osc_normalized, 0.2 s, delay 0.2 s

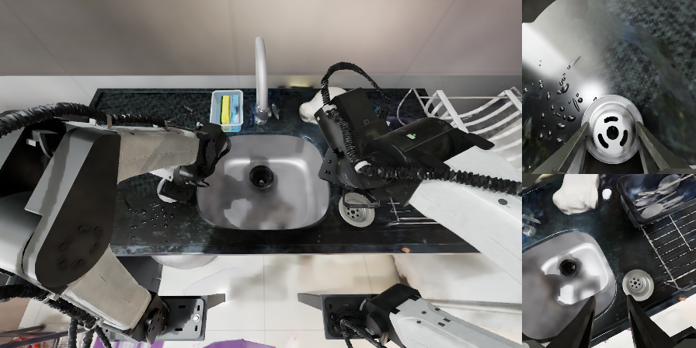R 274 -171 156, 45 -22 -87, -43 -90 1, 42. L 305 247 22, 11 63 -77, 98 -18 -1, 61. Camera 56 10 559, 46 -1 -89, -1 -100 1

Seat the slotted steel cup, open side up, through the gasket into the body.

[0.002, 0.021, -0.002, 0.038, -0.002, -0.001, 0.07, 0.002, -0.007, 0.018, -0.018, 0.006, -0.003, -0.18]
